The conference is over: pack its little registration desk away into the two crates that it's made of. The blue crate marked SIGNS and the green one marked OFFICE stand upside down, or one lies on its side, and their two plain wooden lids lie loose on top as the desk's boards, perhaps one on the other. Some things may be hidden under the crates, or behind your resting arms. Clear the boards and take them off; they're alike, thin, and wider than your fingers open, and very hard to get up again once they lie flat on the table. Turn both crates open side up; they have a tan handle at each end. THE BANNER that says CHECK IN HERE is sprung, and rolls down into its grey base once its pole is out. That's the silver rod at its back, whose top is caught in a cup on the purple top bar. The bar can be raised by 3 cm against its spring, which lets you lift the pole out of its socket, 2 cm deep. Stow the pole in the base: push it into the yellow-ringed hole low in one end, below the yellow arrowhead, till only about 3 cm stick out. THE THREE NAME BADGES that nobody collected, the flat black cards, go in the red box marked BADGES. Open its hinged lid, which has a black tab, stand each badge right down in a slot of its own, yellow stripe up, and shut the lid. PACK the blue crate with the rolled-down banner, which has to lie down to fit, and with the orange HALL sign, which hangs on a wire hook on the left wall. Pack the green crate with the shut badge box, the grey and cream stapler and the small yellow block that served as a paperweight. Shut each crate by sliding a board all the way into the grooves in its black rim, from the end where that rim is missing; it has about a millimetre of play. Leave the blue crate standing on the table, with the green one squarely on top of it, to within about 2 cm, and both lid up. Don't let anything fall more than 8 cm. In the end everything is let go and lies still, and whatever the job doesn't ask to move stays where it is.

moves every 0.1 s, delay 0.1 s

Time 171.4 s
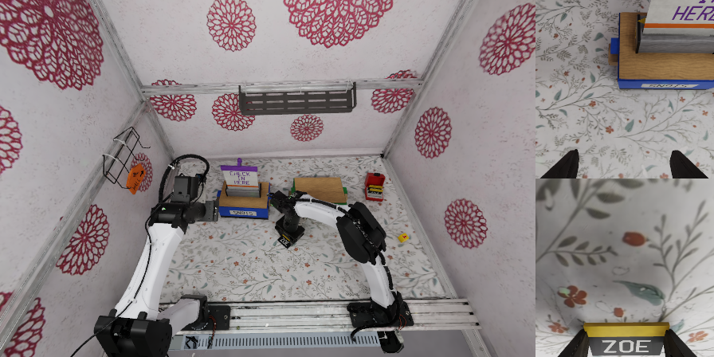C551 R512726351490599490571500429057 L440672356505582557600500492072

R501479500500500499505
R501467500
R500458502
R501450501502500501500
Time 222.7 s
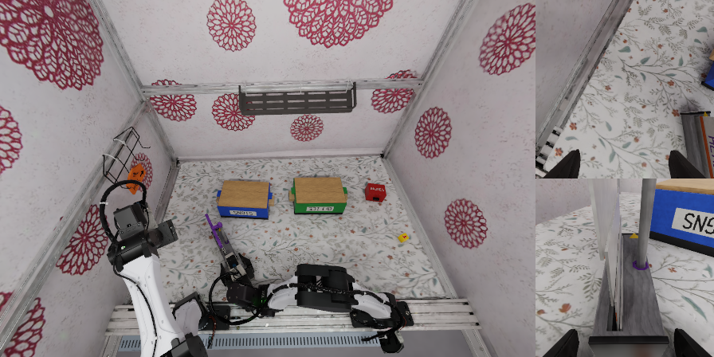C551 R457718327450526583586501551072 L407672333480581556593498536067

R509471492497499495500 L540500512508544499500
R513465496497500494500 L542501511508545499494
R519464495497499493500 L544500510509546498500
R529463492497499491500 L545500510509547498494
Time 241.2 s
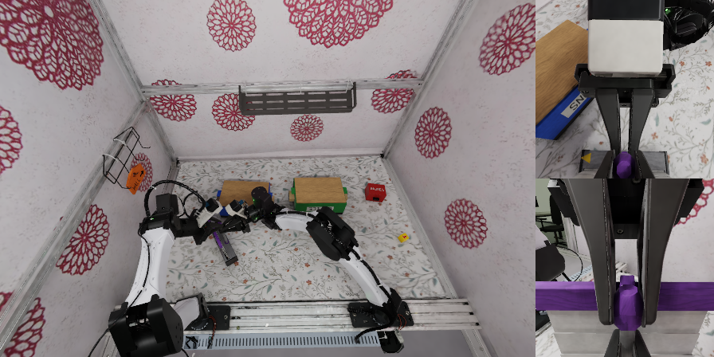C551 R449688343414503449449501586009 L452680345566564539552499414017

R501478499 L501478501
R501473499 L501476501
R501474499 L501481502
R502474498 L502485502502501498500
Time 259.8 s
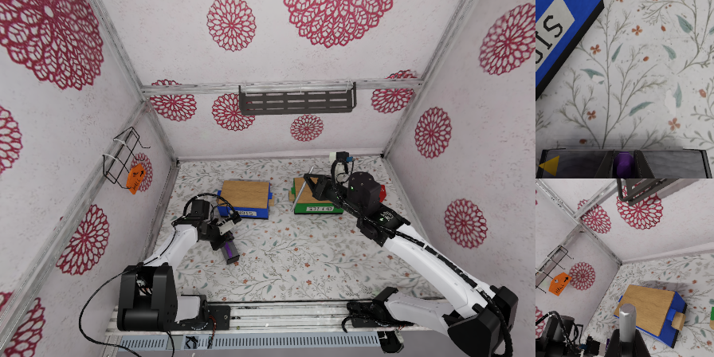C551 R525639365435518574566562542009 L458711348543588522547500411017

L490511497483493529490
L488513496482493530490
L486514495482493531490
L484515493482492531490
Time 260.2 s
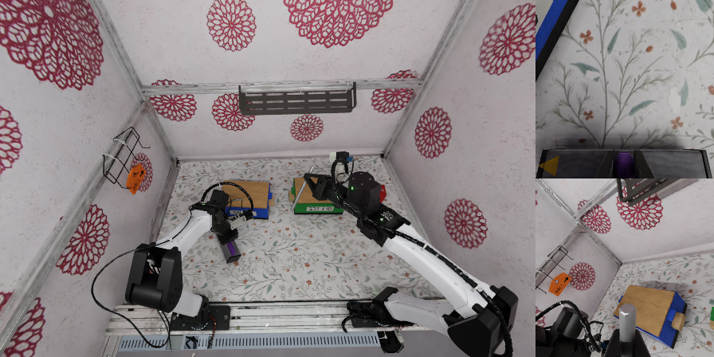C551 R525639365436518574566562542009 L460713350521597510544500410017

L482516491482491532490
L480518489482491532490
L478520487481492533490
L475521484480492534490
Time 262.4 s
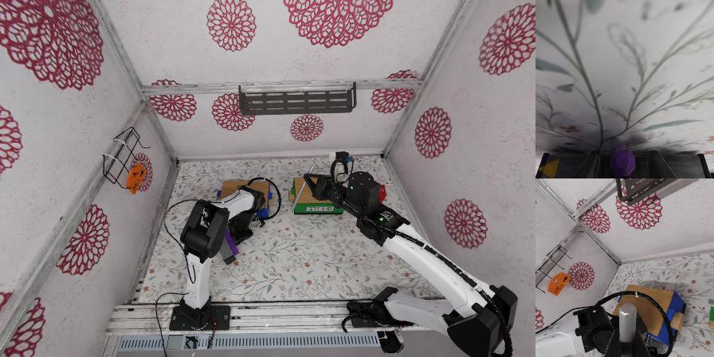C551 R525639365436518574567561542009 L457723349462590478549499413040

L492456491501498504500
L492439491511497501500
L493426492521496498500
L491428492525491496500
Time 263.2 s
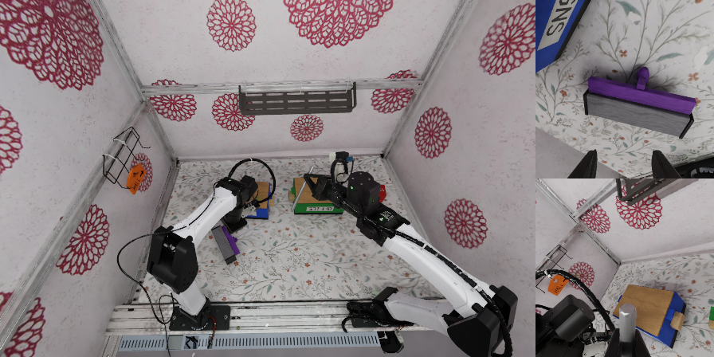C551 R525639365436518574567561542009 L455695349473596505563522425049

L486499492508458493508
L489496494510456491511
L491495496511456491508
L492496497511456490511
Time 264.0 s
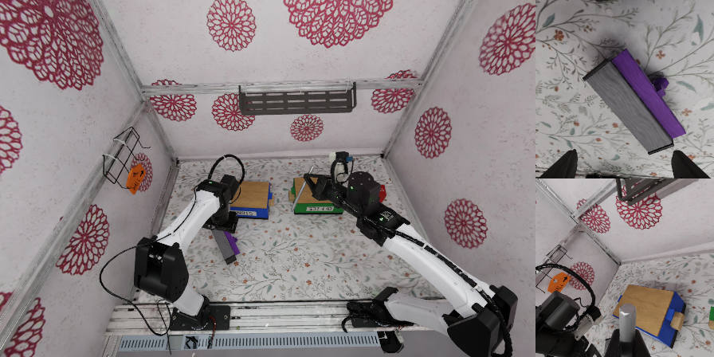C551 R525639365436518574567561542009 L448695347486599504599514496078

L492497499511455490508
L493503499510458491510
L493508500510461491507
L496528501508471493500
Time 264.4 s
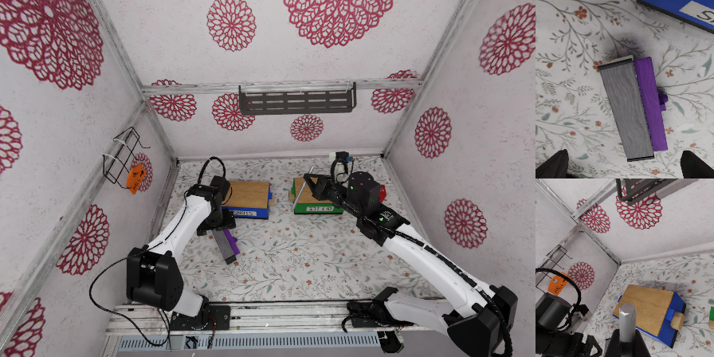C551 R525639365436518574567561542009 L446697346492599508594505535091

L498545503506480495500
L501536505505488497500
L501517509505492498500
L501501513506493499500
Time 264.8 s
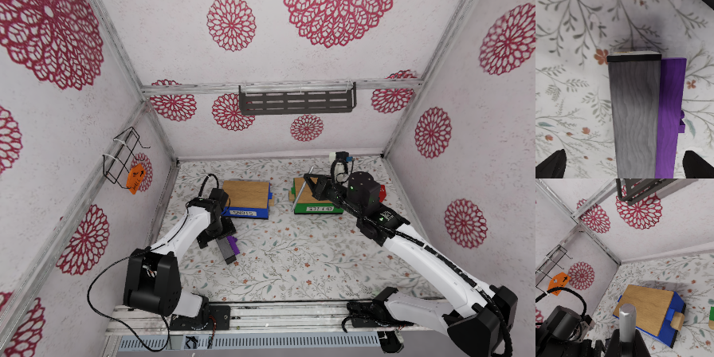C551 R525639365436518574567561542009 L445708345494599509589501546091

L500499508504494500500
L499499504501495500500
L499500502500496500500
L498500501500496500500
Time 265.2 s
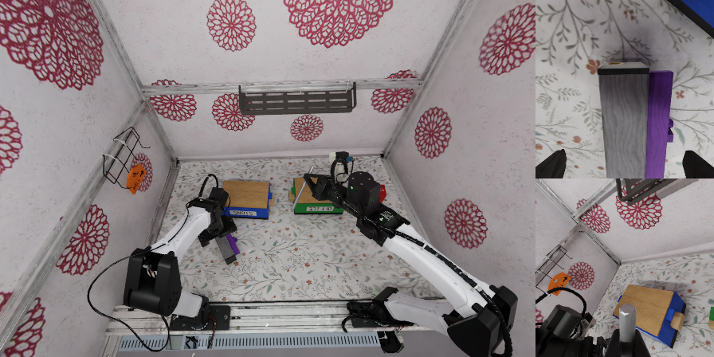C551 R525639365436518574567561542009 L445708347495599511588499548091

L498500501500496500500
L498500501500496501500
L498499501500496501500
L498499500500496501500
L498500500500496501500
L498500500500496501500
L498500500500496501500
L498500500500496501500
L498500500500496501500
L498500500500497501500
hold
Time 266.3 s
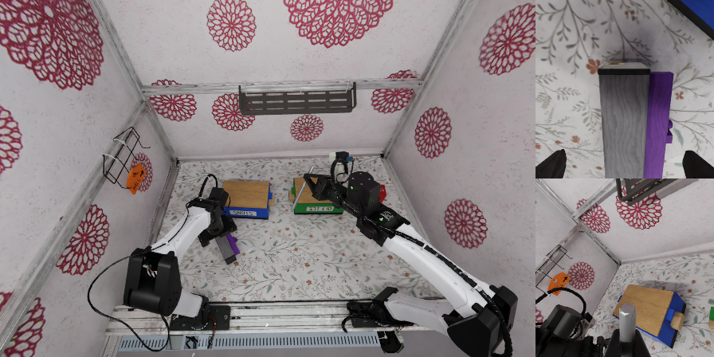C551 R525639365436518574567561542009 L446708347495599512587499550091

hold
hold
hold
L501501503
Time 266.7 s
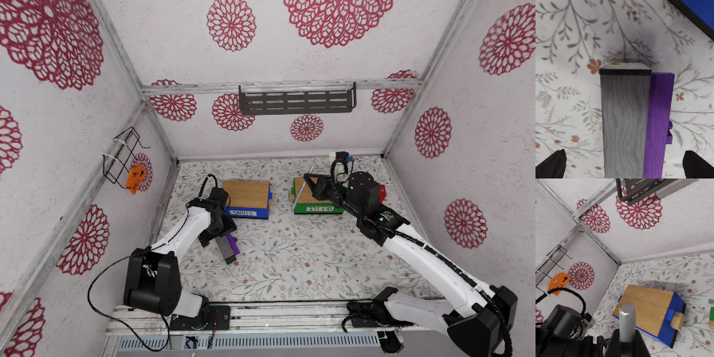C551 R525639365436518574567561542009 L445708347494599512586499551091

L505505509
L507506512500501500500
L506502513
L505497510
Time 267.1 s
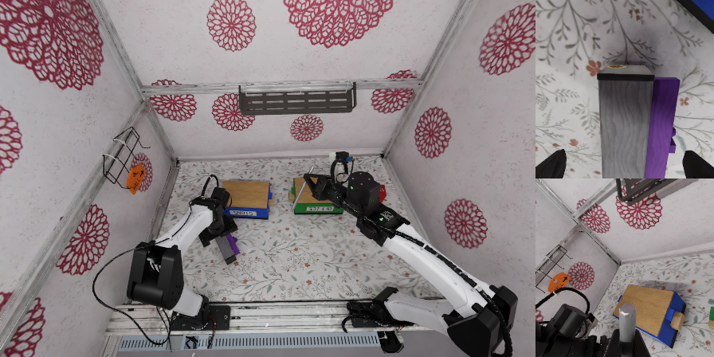C551 R525639365436518574567561542009 L446711348493599509586501551091

L504495507
L503496506
L503496505
L503496504
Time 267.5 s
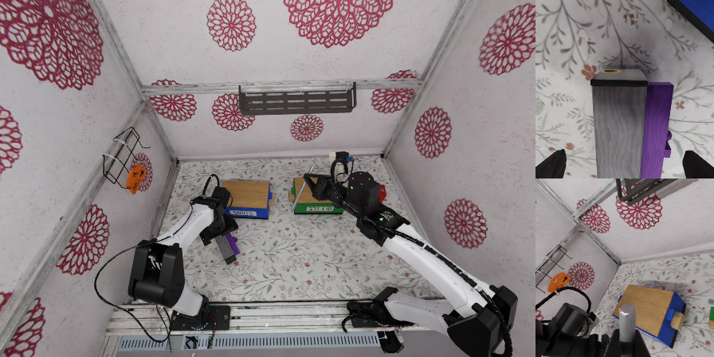C551 R525639365436518574567561542009 L446710349494599510586501551091

L503496504
L503496504
L503496504
L503496504
L503496504
L503496504
L502497503
L501498502
hold
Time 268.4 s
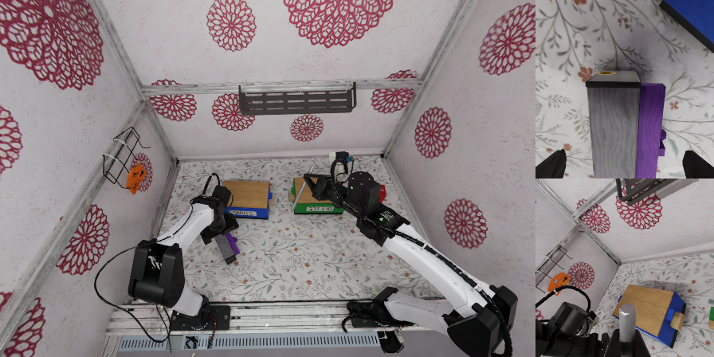C551 R525639365436518574567561542009 L447710350494599511586500551091

L500511503
L499531505
L497542504
L497536500
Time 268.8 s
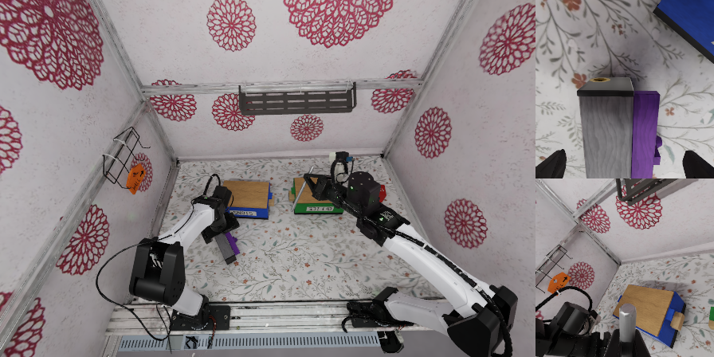C551 R525639365436518574567561542009 L447717351494599511586500551091

L498519500
L499506504
L498504500
L497504497
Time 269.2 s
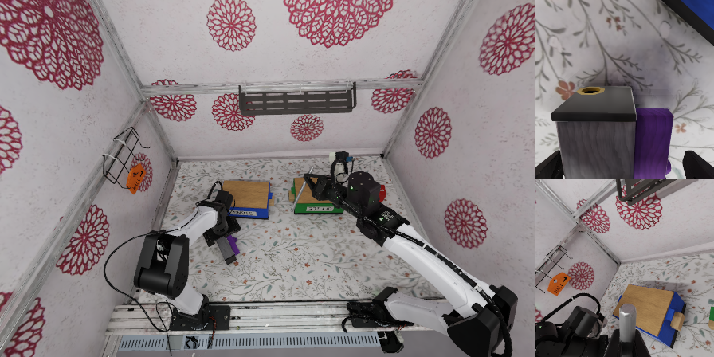C551 R525639365436518574567561542009 L447719352494599513586499550091

L497505495
L497505495
L497505494
L497505494
L497505494
L497505494
L497505494
L497505494
L497505494
L497503495
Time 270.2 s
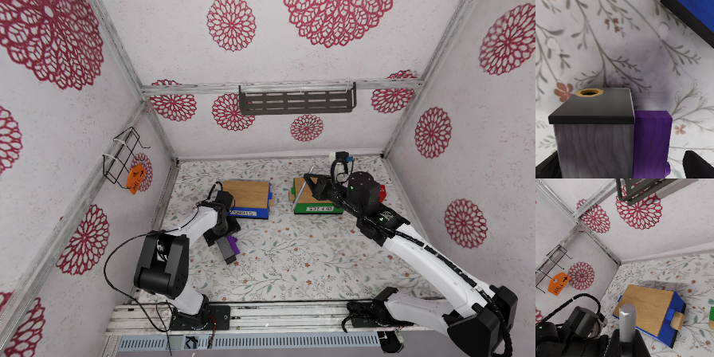C551 R525639365436518574567561542009 L447720352494599512587499550091

L498501498
hold
hold
hold
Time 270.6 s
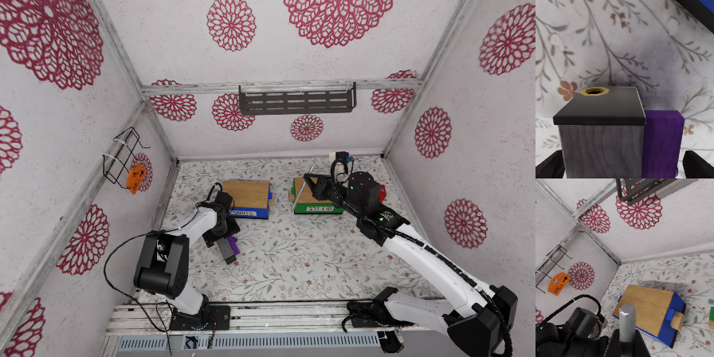C551 R525639365436518574567561542009 L446720351494599511587500550091

L500499500500500500460
L500500500500500500460
L501499500500500500460
L501500500500500500460
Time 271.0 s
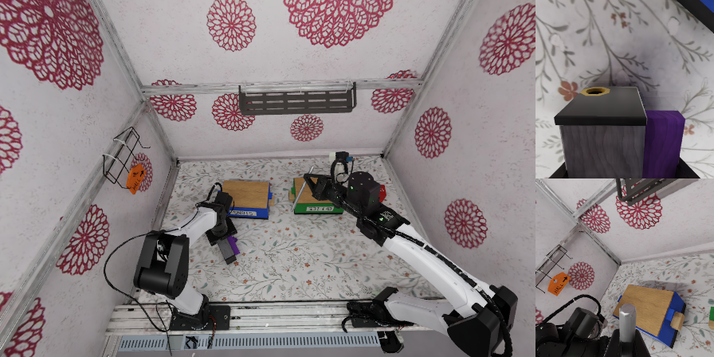C551 R525639365436518574567561542009 L446720351494599511587500550063

L501499500500500500460
L501499500500500500460
R503495503 L501486500
R505489506 L501472499
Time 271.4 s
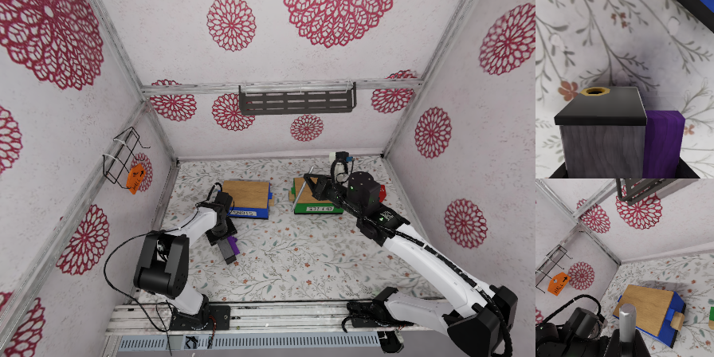C551 R525639365436519575567561542009 L446720351494599511587500550063

R500498500 L509462499504505498490
R492510491 L517453499509510495490
R491516489 L530453496515518491490
R494512491 L541456493518525488490
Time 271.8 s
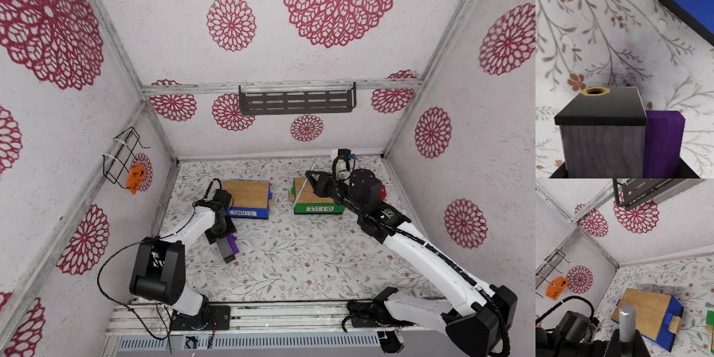C551 R524641366436520574568561541009 L450709350499598519591493541063

R499501496 L548462490520529486490
R500497496 L550467490520531486490
R500497496 L551467493522532485490
R500498496 L554464497524532483490
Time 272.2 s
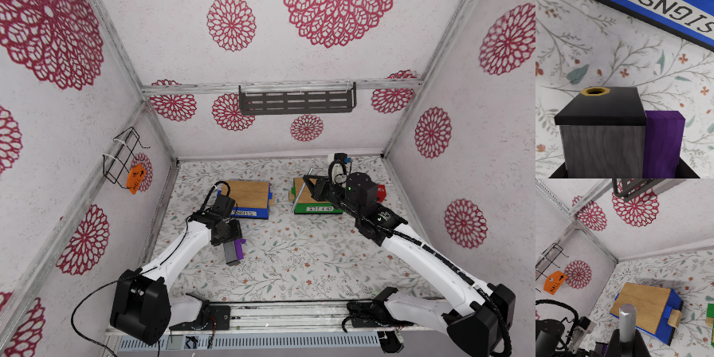C551 R524641366437520575568561541009 L461703344515594530597480514063

R500498496 L555461499526532482490
R500498496 L557458500527533481490
R500498495 L559455500528533480490
R500498495 L560453500529533480490
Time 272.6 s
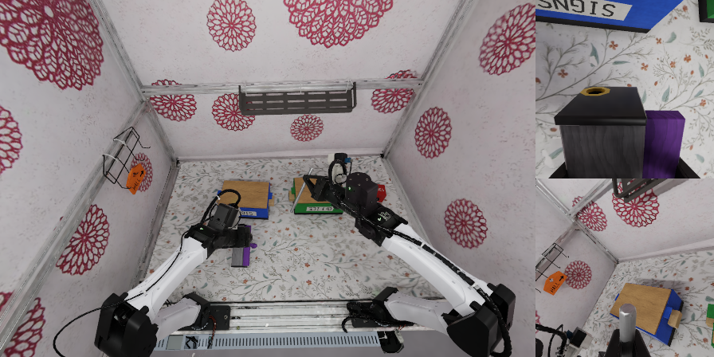C551 R525641365437520575568561541009 L475697339540583538591466476063

R499499496 L561450499530534479490
R499500497 L561447498530534478490
R499501497 L562443498531534477490
R498502497 L563440496532535476490
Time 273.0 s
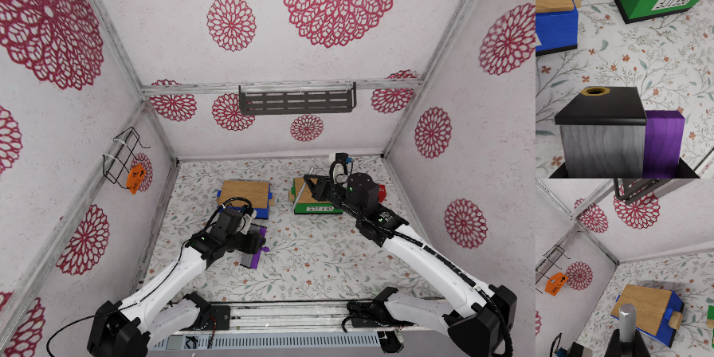C551 R525640365437519575567561541009 L487692337560572537577462448063

R499502497 L557441496530532477490
R498501497 L551444496527529478490
R499502497 L541450498523523481490
R499502497 L534456498520519483490
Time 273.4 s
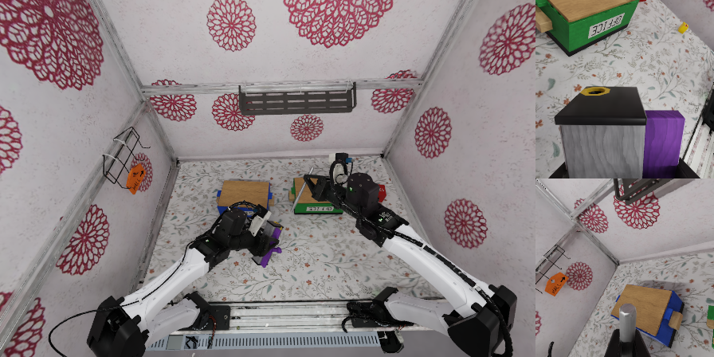C551 R525640365437519575567561541009 L499685335576557530556464426063

R498501497 L526460499517513485490
R498502497 L521463500514510487490
R499502497 L517466501512508488490
R499502497 L515467502511506489490
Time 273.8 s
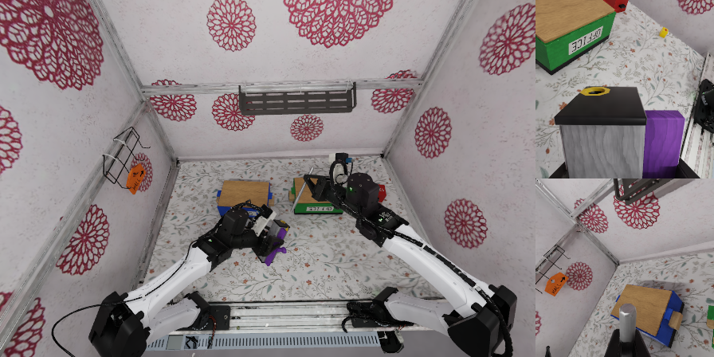C551 R525640365437519575567561541009 L502683334581553527549465420063

R498502497 L514468502511506489490
R498501497 L514468502510505490490
R498501497 L514469502510505490490
R499501497 L513469502510505490490
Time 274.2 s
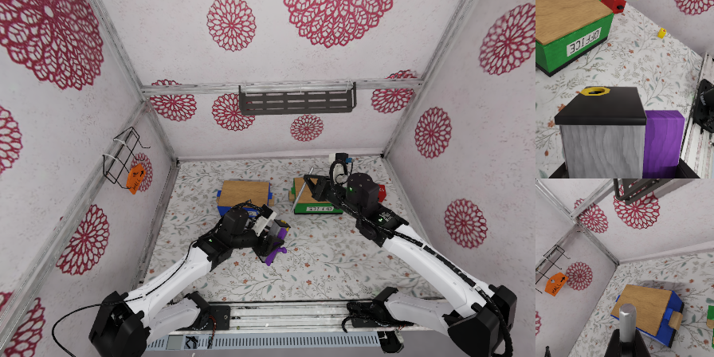C551 R525640365437519575567561541009 L502683334581552527549466420064

R499501497 L513469502510505490490
R499501497 L513469502510505490490
R498501497 L514469502510505490490
R498501497 L513469502510505490490
R499501497 L513470502510505490490
R499501497 L511471503509504491490
R499501498 L511472503509504491490
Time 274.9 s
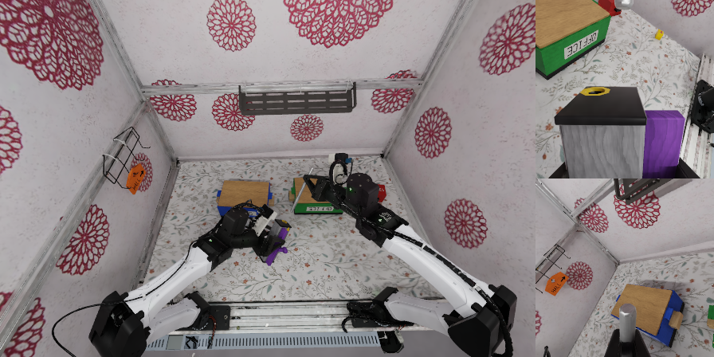C551 R524640365436519575567561542009 L503682334582551526547466419064

R499501498 L511472503509504491490
R499501498 L511473503509504492490
R499501498 L510473503509504492490
R499501498 L510473503509503492490
R499501498 L510473503509503492490
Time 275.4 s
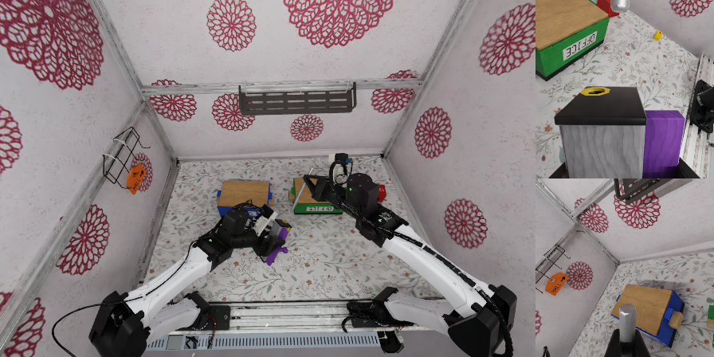C551 R524640365436519575567561542009 L503682334582551526547466419064

R499501498 L510473503509503492490
R500500498 L510473503509503492490
R500500498 L510473504509503492490
R500500498 L510473504509503492490
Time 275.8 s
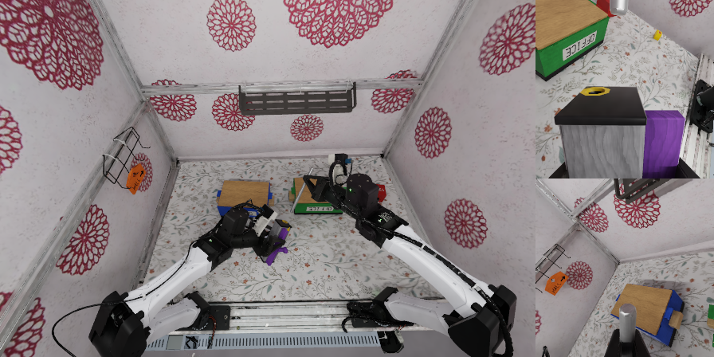C551 R524641365436519575567561542009 L503681334582550526547466418064

L509474504508503492490
L508475503508503492490
L508476503507503493490
L508476503507502493490
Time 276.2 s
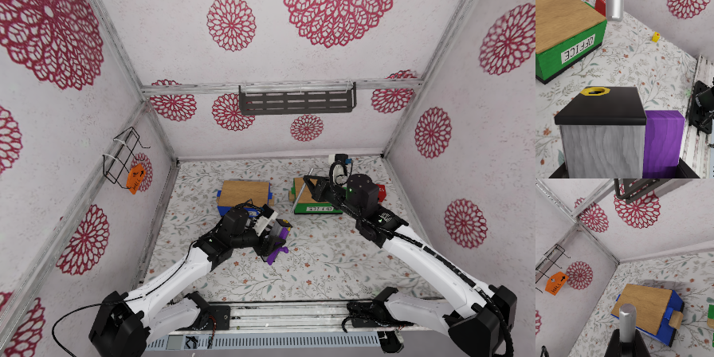C551 R524641365436519575567561542009 L504681334583549526546466418064

L508477504507502493490
L508477504507502493490
L507477504507502493490
L507477504507502493490
L507477504507502493490
L507477503507502493490
L507477503507502493490
L507479503507502494490
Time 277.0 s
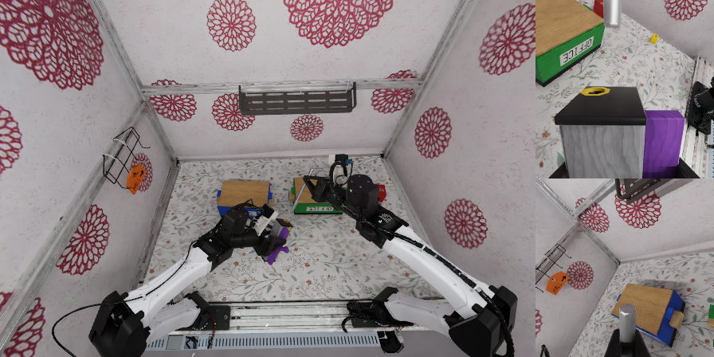C551 R524641365436518575567561542009 L504680334584548526545466417064

L506480503506501495490
L505481503506501495490
L505481503506501495490
L505481503506501495490
L505481503506501495490
L505481503506501495490
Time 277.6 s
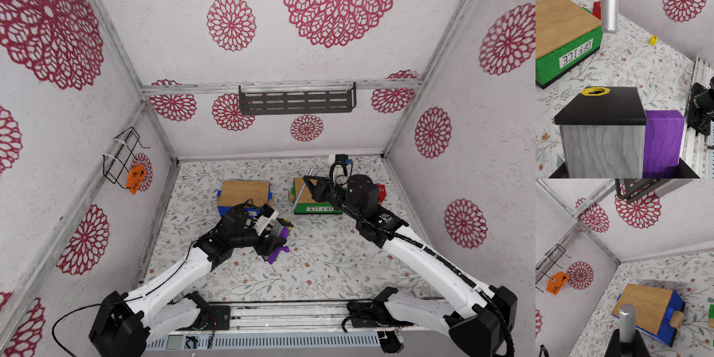C551 R524641365436518575567561542009 L505680334584547526544467417064

L505482503505501495490
L504485502504501496490
L503488501503501497490
L502491501
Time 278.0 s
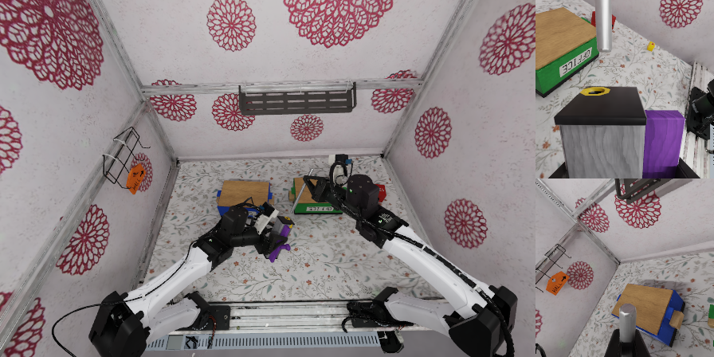C551 R524641365436518575567561542009 L505677335586544527543468416064

L501492500
L501492500
L501493500
L501493501
L501493500
L501493500
L501493501
L501493501
L501493501
L501493501
L501493501
L501494500
L500496500
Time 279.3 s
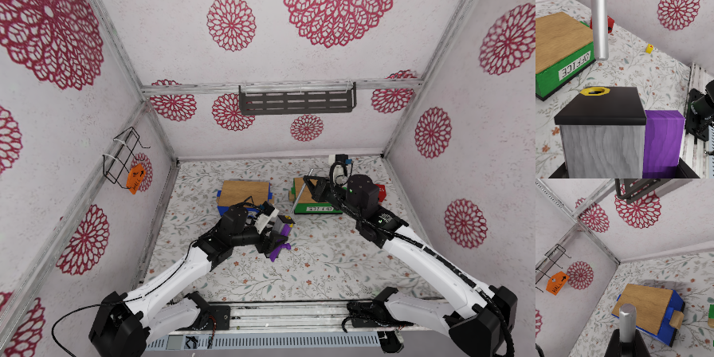C551 R524641365436518575567561542009 L506676335586543527542468415064

hold
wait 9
R498502499
R496505499
R496505499
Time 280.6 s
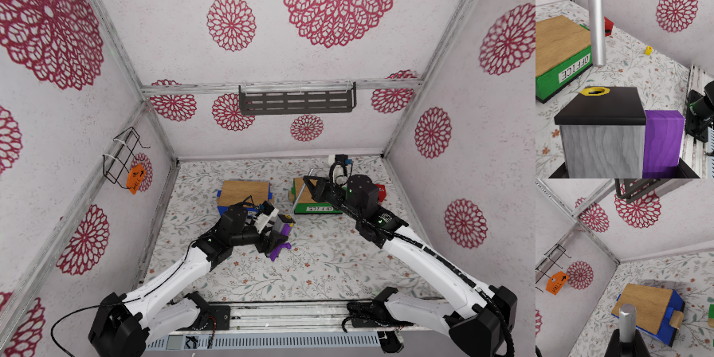C551 R524641364436519574567561542009 L506675335586542527542469415064

R496505499
R496504500
R496503500
R498500501
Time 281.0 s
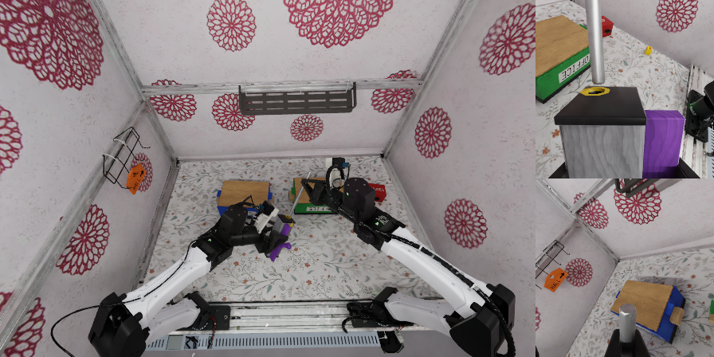C551 R523644363436520574567561542009 L506675335586542527542469415064

R499498501
R500498502
hold
hold
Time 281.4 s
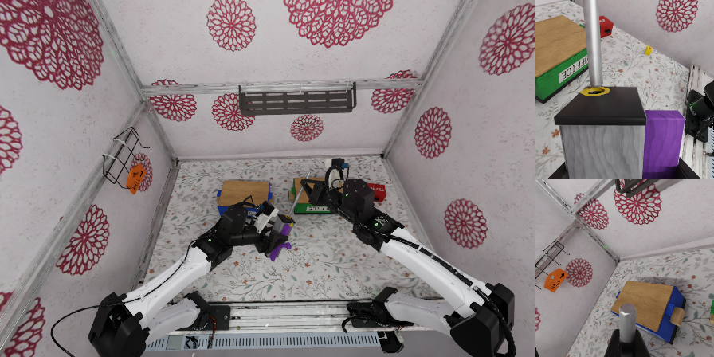C551 R522644364436519574567561542009 L506675335586542527542469415064

hold
hold
R499502500
R498504499
R497506498
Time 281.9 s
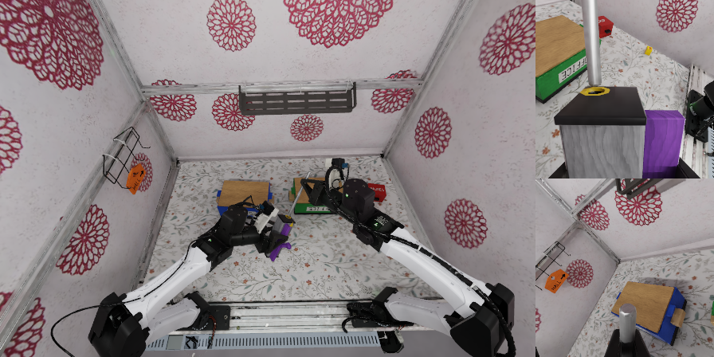C551 R522644364436519575567561542009 L506675335586542527542469415064

R496506497
R497505496
R497505496
R497506496
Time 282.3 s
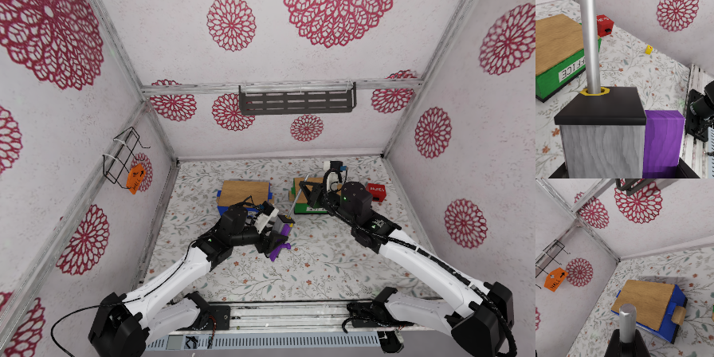C551 R521646363436518575567561542009 L506675335586543527542468415064

R497507496
R496506497 L501498501
R497505498 L501498501
R496505498 L502497500
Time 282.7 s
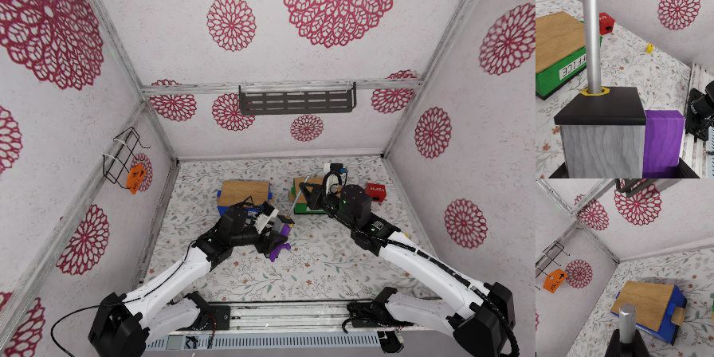C551 R521646362437517576567561542009 L505676335586544527543468415064

R496505498 L502497500
R496505498 L502497500
R496505498 L501497501
R497505498 L501497501
R497505498 L502497500
R497505498 L502497500
R497505498 L502497500
R497505498 L502497500
R497505498 L502497500
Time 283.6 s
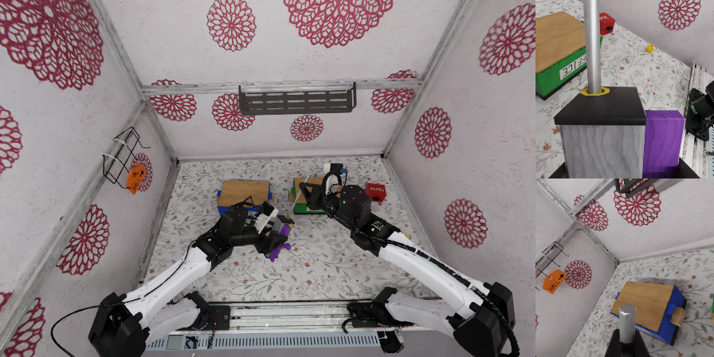C551 R521646362437517576568561542009 L505676335586544527543468416064

R497505499 L502497500
R497505499 L502497500
hold
hold
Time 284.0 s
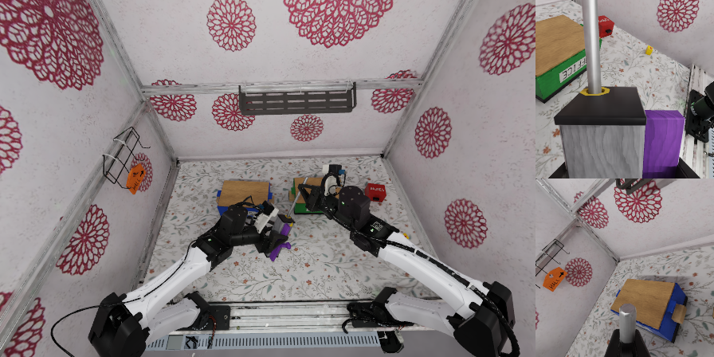C551 R520647361437518575567561542009 L506675335586543527542469415064

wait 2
R497508497
R493515493
R490520489
R491518489
